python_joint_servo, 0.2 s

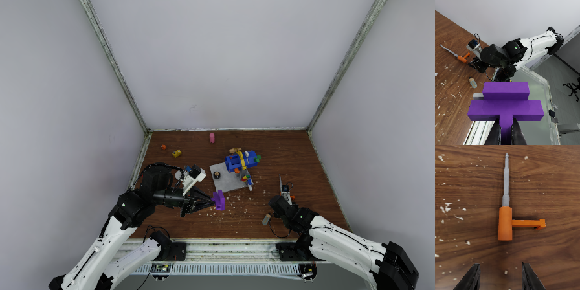R joints 44 48 20 -39 38 40, 192 -260 60, 64 -23 -74, -13 -97 19, 44. L joints -35 46 65 -51 51 -9, 90 85 357, -1 -95 -32, -83 -17 52, 12. Camera -130 49 910, 64 2 -77, 0 -100 -2
right.servo_j([0.763, 0.840, 0.344, -0.673, 0.658, 0.690])
right.gripper.move(0.044)
left.servo_j([-0.603, 0.794, 1.139, -0.892, 0.896, -0.150])
left.gripper.move(0.012)

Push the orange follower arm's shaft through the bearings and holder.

right.servo_j([0.640, 0.893, 0.279, -0.475, 0.609, 0.551])
left.gripper.move(0.000)
